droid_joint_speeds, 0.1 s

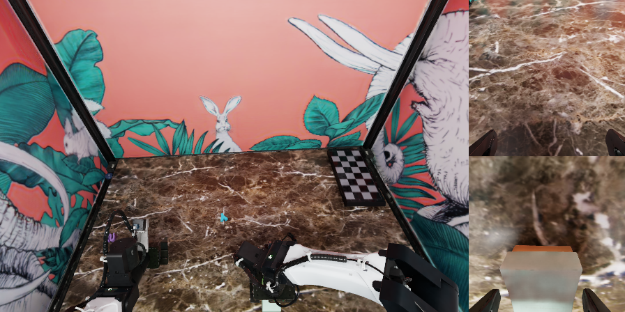R joints 58 99 59 -50 1 61, 154 -58 29, 0 0 -100, -4 -100 0, 70. L joints -1 65 14 18 -2 2, 312 301 75, 84 2 -55, -2 -100 -6, 96. Camera -43 24 804, 70 0 -72, -4 -100 -3

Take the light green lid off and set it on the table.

[0.00, -0.04, -0.05, 0.01, 0.00, 0.00, 0.49, 0.00, 0.00, 0.00, 0.00, 0.00, 0.00, 0.00]
